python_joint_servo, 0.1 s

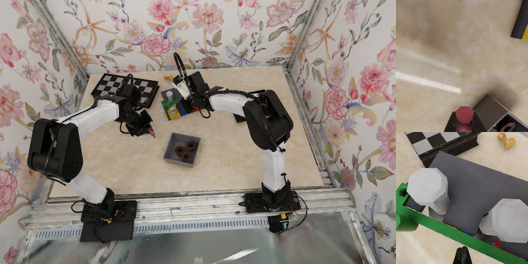R joints 35 114 80 -11 -4 -5, 426 14 115, 53 47 -71, 66 -75 0, 0. L joints -18 94 62 -44 13 -50, 308 163 83, 17 -29 -94, 47 -82 33, 15. Camera -183 -39 834, 53 0 -85, -5 -100 -3
right.servo_j([0.616, 1.984, 1.399, -0.198, -0.078, -0.090])
right.gripper.move(0.000)
left.servo_j([-0.310, 1.638, 1.087, -0.763, 0.229, -0.867])
left.gripper.move(0.015)

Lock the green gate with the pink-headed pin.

left.servo_j([-0.229, 1.466, 0.965, -0.410, 0.464, -0.556])
left.gripper.move(0.000)
